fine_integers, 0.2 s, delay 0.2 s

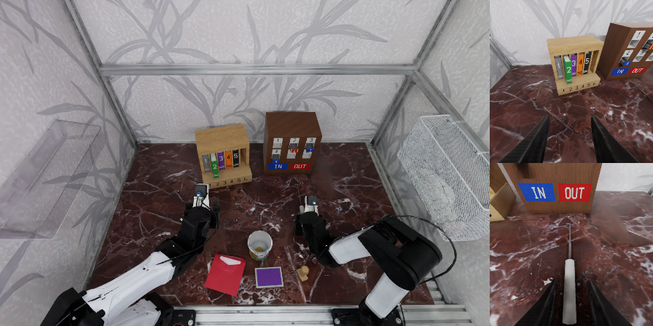R 345 -172 27, 86 -2 -51, -1 -100 1, 45. L 318 178 172, 94 -8 -35, -8 -100 0, 56. Camera -119 59 889, 64 0 -77, -1 -100 0
34540,-17232,2661,27162,-61,15453,4473,31756,17791,17175,25390,-1071,17721,5648

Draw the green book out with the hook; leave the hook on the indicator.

35609,-16849,1512,27301,68,15574,4462,31743,17796,17149,25384,-1068,17719,5692
